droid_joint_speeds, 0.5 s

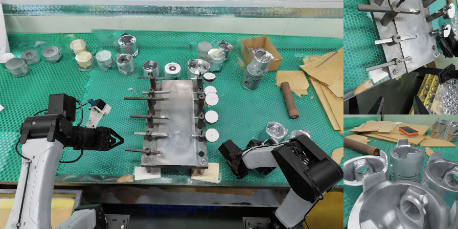R joints 30 103 35 -24 75 90, 276 -340 66, 48 -84 -25, -87 -50 3, 84. L joints 7 65 72 -80 39 10, 217 230 261, 30 -59 -75, -25 -81 54, 37. Camera -82 47 857, 56 1 -83, 2 -100 0

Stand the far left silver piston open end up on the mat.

[0.04, 0.17, -0.06, 0.21, 0.10, 0.01, 0.00, 0.00, 0.00, 0.00, 0.00, 0.00, 0.00, 0.60]
